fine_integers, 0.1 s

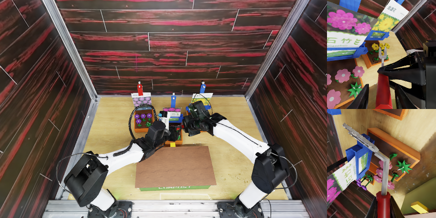R 364 -50 174, 43 41 -81, -79 -26 -55, 18. L 342 -13 193, 66 -65 -37, -41 -73 55, 40. Camera -116 53 914, 63 0 -78, 0 -100 0
36427,-5017,17404,-20948,13985,-1786,1824,34175,-1299,19295,21269,-1510,10940,4020

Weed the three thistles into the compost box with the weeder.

36442,-5016,17425,-20932,13972,-1791,528,34062,-1430,19427,21224,-1617,10877,628
